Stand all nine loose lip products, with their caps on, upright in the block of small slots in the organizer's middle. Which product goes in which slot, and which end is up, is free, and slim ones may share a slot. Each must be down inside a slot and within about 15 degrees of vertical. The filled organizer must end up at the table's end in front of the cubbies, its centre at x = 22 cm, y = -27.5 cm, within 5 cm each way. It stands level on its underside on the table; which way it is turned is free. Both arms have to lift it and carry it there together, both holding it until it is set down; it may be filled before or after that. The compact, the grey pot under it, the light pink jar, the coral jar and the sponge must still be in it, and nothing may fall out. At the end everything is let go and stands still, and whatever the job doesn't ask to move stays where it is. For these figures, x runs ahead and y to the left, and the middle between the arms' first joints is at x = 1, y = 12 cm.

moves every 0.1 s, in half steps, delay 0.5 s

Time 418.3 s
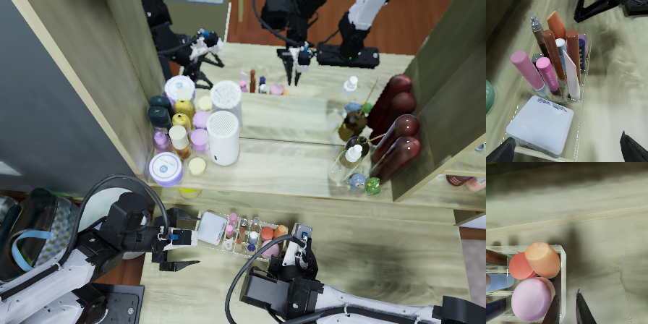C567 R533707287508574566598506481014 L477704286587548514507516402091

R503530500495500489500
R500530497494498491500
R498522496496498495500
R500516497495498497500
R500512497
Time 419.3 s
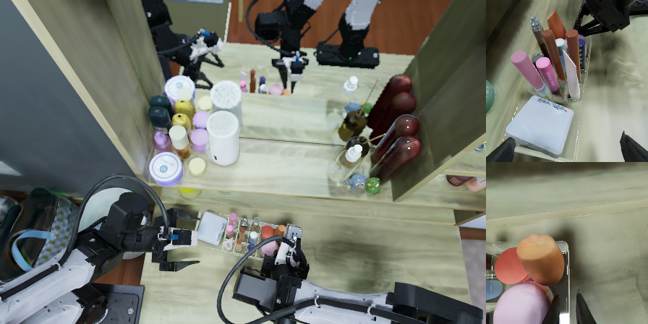C567 R532715288513573567598500480014 L477704286587548514507516402091

R498506496497498498495
R498504496497498498495
R496502495497498500495
R497500498
hold
R497500498
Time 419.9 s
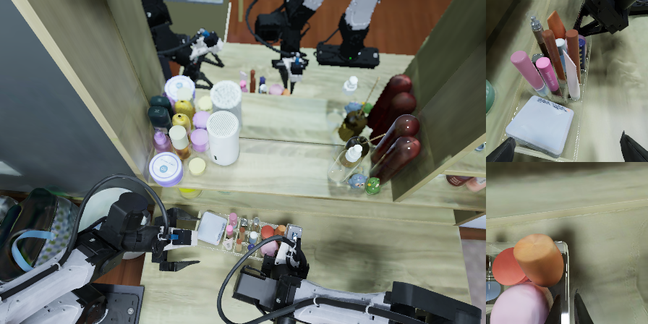C567 R532715288514573567598499480007 L477704286587548514507516402091

R497500498
R497502498497500500509
hold
R497500498
R497500498
R496500499
R496500499
R496500499
R496500499
R496500499
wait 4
R493488503503500507490
R488476504504500512498
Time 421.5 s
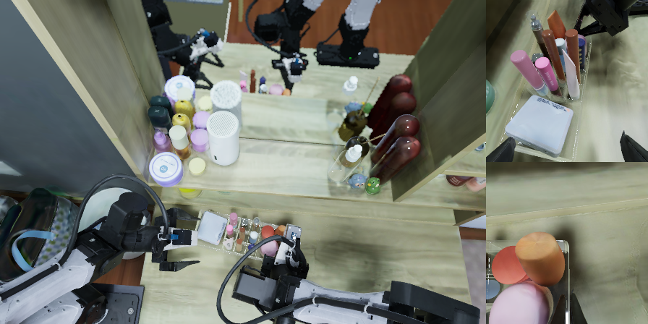C567 R532715288514574566598499481003 L476704286587548514507516402091

R490478503505498511498
R489478505505498511498
R493480507506498509498
R494482508509496509498
R494482508509494509498
R499482509510494507498
R500482510510496507498
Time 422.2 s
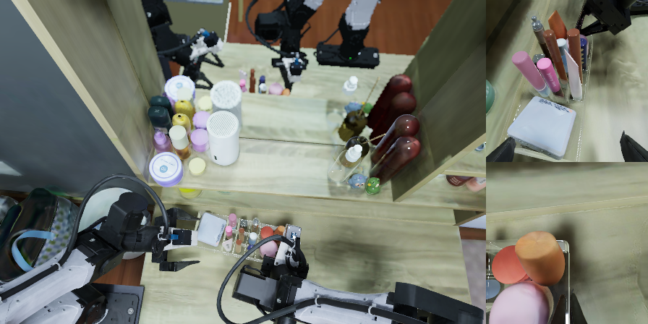C567 R531715287512575564598499482003 L476704286587548514507516402091

R502484511513496506498
R502484511513496506498
R504484512513496506498
R504482512513496506498
R504482512513496506498
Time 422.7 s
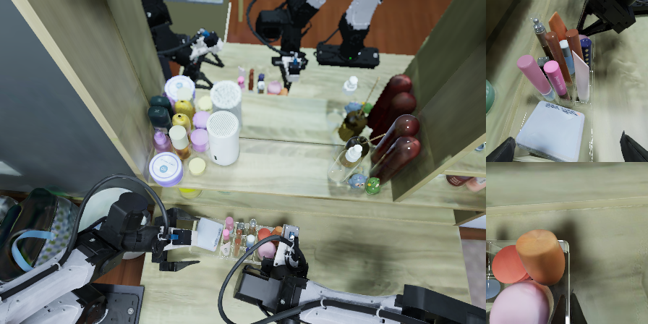C567 R530715287508577564599499488003 L476704286587548514507516402091

R502482514511496508498
R502482514511496508498
R502482514511498508498
R502482514511498505498
R502482514513498506498
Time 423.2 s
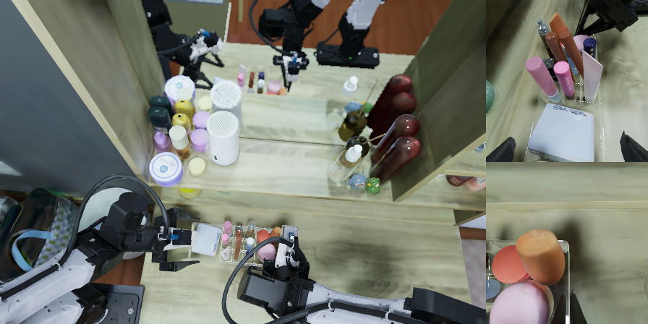C567 R530715287503576564600500495003 L476704286587548514507516402091

R502482514511500508498
R502482514511502508498
R502482514511502508498
R506494512510504502498
R513506509508506496498
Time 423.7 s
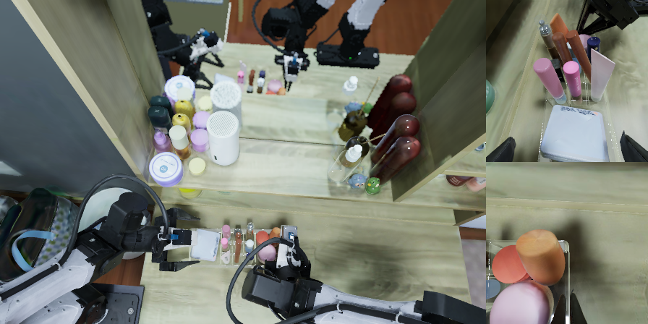C567 R529715287499576564600500502003 L476704286587548514507516402091

R513506509506506495498
R513504509507506497498
R513504506504506498498
R513504506504506498498
R513504506504506498498
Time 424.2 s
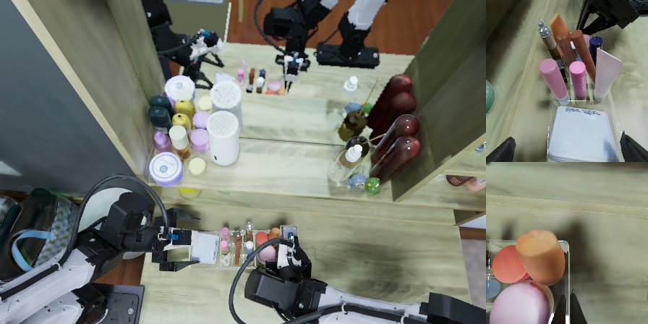C567 R529715287497576565600500505003 L476704286587548514507516402091

R513504506504506498498
R511504505504506498498
R510504502504504498498
R509502501
R507502500
R504502501
hold
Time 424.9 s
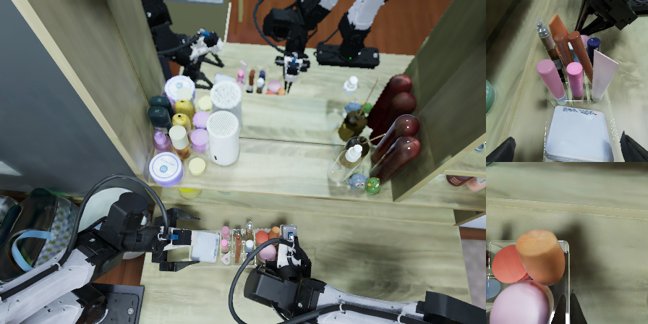C567 R530715288498575566600499504003 L476704286587548514507516402091

hold
hold
L500506497494498501500
L498512496489496502500
L498518496488498504500
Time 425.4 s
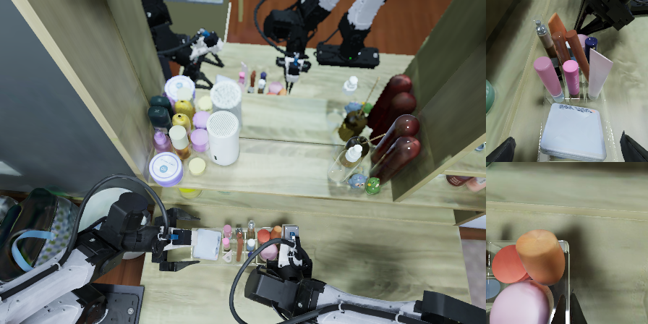C567 R531716288499574567600499502003 L476704286587548514507516401091

L498522496488498504500
L500524497488500504500
L501522498489500502500
L502520494489500502500
L501516491487500501500
L502516490487500501500
L502518490488502499500
L503520492490502500500
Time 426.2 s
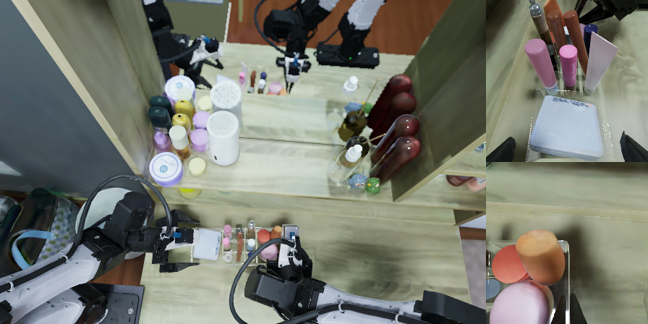C567 R531716288499574567600499502003 L476709285585552510507507401091

L502522494490502500500
L501520498494500501500
L502520501
L500518503499500502500
L500518503
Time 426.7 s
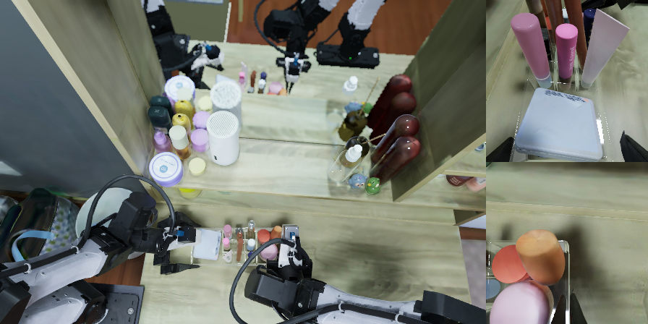C567 R531716288499574567600499502003 L476713284584554506507500400091

L500510503
L500504503
hold
hold
hold
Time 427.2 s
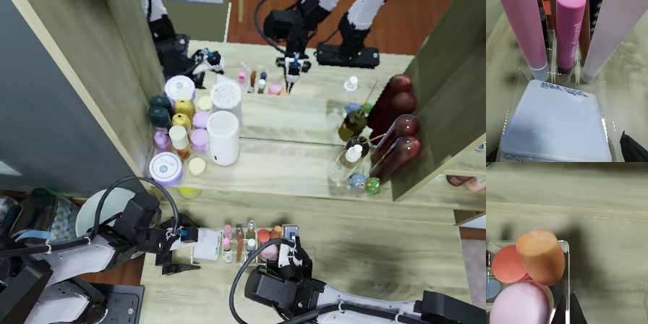C567 R531716288499574567600499502003 L476717284583556504507497400091

L500500503503500500487
L500500503503500500487
L500500500502500501491
L500500500502500501491
R498490499500500503498 L502488504506500499491
R494478501501500508498 L504478508509500494490
